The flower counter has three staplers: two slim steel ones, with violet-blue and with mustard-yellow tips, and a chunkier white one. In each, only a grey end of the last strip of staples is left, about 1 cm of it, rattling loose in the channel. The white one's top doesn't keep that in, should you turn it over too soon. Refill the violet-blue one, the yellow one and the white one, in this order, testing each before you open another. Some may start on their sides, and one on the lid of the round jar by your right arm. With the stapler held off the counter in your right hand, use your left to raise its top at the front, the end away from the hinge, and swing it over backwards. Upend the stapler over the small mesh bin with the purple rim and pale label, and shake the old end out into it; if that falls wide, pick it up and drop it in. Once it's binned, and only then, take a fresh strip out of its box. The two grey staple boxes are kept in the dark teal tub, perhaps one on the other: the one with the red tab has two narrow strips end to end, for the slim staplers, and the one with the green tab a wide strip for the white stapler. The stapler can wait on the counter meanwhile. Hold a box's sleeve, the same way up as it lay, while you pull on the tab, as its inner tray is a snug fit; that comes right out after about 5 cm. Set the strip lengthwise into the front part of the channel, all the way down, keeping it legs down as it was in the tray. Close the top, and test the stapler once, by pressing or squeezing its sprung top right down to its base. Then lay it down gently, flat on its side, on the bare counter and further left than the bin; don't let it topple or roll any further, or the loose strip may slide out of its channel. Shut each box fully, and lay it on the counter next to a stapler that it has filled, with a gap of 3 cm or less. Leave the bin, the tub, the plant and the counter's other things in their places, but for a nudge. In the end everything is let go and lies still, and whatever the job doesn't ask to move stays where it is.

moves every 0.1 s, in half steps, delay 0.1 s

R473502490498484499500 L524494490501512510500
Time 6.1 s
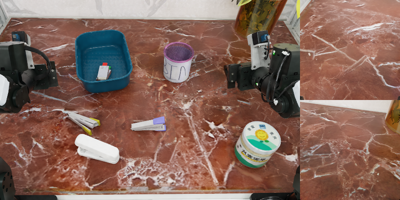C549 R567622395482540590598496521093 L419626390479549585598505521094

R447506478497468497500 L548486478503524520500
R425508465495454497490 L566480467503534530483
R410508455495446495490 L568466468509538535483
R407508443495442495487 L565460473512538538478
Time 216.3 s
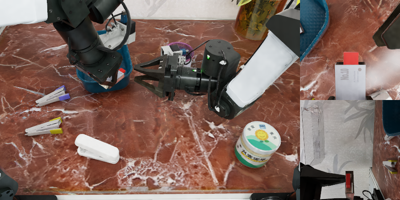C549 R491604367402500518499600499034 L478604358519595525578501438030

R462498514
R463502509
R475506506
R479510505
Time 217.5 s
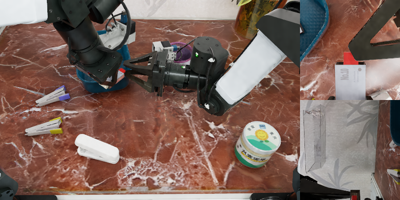C549 R485603369402499519498600500028 L478604358519595525578501438030

R494504501
hold
hold
R500500500500500502495
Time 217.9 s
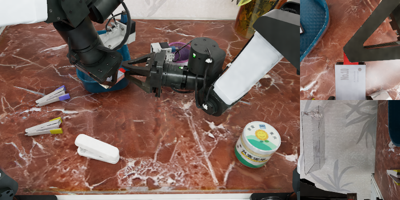C549 R484604369402499520499600498028 L478604358519595525578501438030

R500500498500500502495
R500500498500500502495
R500494498
R500492498
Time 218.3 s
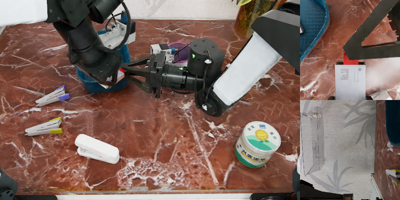C549 R484605369402500520499600497022 L478604358519595525578501438030

R500494500
R500496500
hold
R500500500500500500495
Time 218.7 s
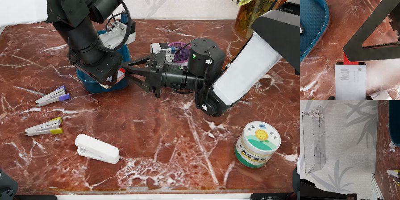C549 R484604369402498520498600498021 L478604358519595525578501438030

R500500500500500498495
hold
hold
hold
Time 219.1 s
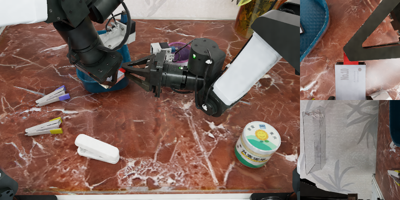C549 R484604369402498520498600499017 L478604358519595525578501438030

hold
R500500500500500500495
R500498500502500500495
hold
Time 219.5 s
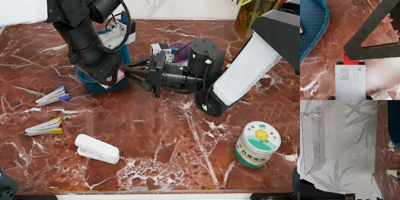C549 R484604369402499520498600498012 L478604358519595525578501438030

hold
R500496500
R500496500
R500496500
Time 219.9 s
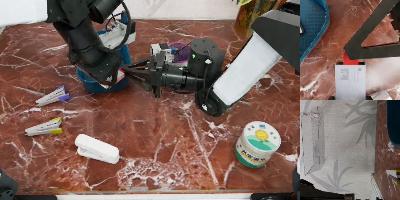C549 R484605369402499520499600498012 L478604358519595525578501438030

R500496500
R500496500
R500496500
R500496500
R500496500
R500496500
R500496500
R500496500
R500496500
R500496500500500502495
R500496500500500502495
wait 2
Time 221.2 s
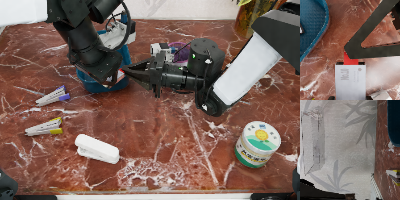C549 R484604369402499520499600498004 L478604358519595525578501438030

hold
hold
R500498500500500500496
hold
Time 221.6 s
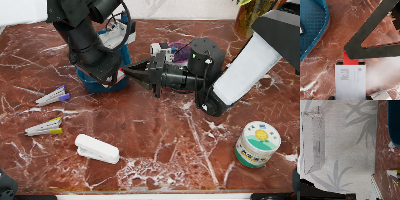C549 R484604369402499520499600499004 L478604358519595525578501438030

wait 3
R500500500500500500508
hold
R503500503
R506500507
R506500509
R509500512
R506500509
R506502509
R506502509
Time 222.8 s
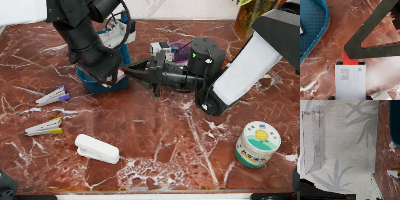C549 R484604369402498520498600499003 L478604358519595525578501438030

R506502509
R506502507
R506502507
R506502507
R503502505
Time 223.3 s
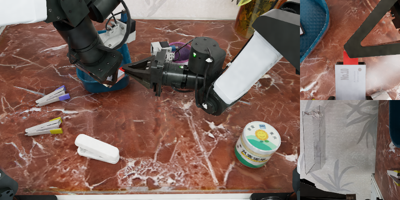C549 R485604370402498520498600499003 L478604358519595526578501438030

R502502501
L497504497
L497502497
L497504497
L497504497
L497502497
L497504497
L497502497
L497502497
L497502497
R497504497 L497502497
R494504493 L497502497
R494504493 L498502499
R494504493 L498502499
R497504495498500500519
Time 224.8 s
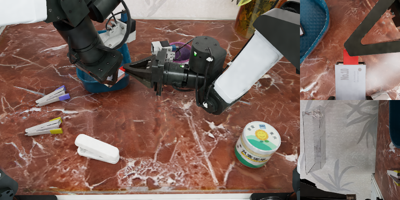C549 R485604370402498519498600499003 L478604359519595526578501438030

R497504497498500500519
R497504497498500500512
R497504495 L506498507
R496506493 L506498509
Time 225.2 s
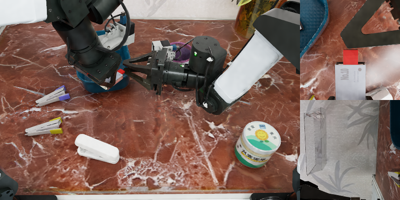C549 R485603371402498520498600499022 L477604357518596523578501438030

R496506493 L506498509
R524508488 L506498509
R546508486 L506498507
R550504487 L503498505
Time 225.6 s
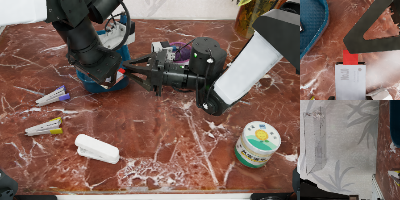C549 R486605369402499520498600498022 L477604358518595524578501438030

R549484492504498501512 L503500503
R541468490509496504512
R538468486509494502507
R532476488507494502500
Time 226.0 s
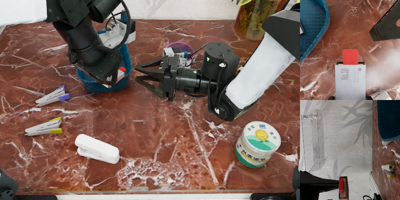C549 R493606368402500522500600496033 L478604358519595525578501438030

R526482489506494500500
R524488490506496499500
R522486490506496499500
R523486492506496499500
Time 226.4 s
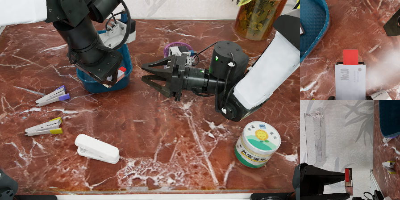C549 R497604367402500521499600496034 L478604358519595525578501438030

R523490492504496499500
R519496493
R513498493
R507494494
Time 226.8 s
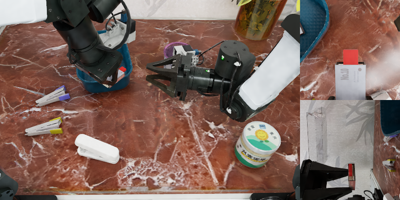C549 R499603366402500521499600497034 L478604358519595525578501438030

R507492496
R507492496
R507492496
R506496499
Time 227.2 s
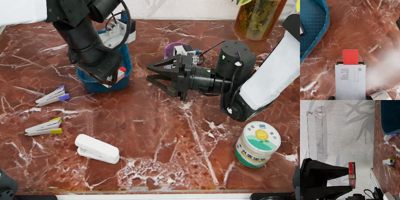C549 R499603366402499520499600498034 L478604358519595525578501438030

hold
R502504500
hold
hold
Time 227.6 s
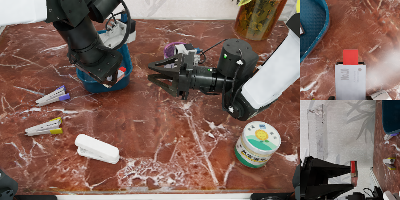C549 R500603366402500519499600498034 L478604358519595525578501438030

hold
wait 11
R471502507
R450502513502500501500
R436504518
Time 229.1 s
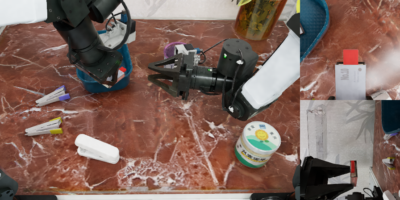C549 R499602366402499519499600499034 L478604358519595525578501438030

R442512517
R459518517
R467516517496506499500
R465516515496504499500
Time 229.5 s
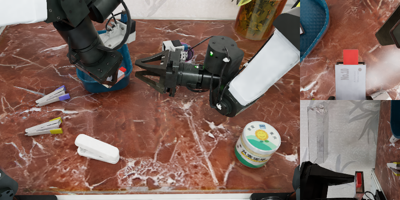C549 R492601367402498518498600501034 L478604358519595525578501438030

R464516511
R466516511
R472516511495504497500
R474518511495504497500
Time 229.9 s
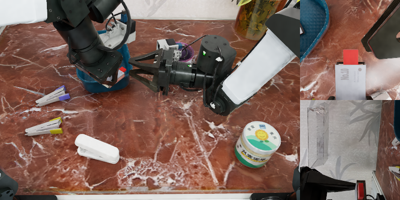C549 R488601368402497518497600502034 L478604358519595525578501438030

R474518511495502497500
R475520508495502497500
R481520507495502497500
R485520506495502497494
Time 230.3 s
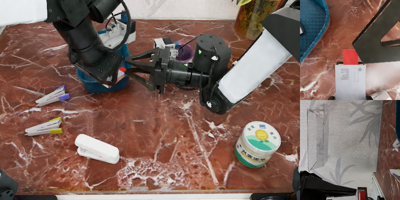C549 R486601369402497519497600502034 L478604358519595525578501438030

R487518505495502497494
R487518505
R487518505
R488516503
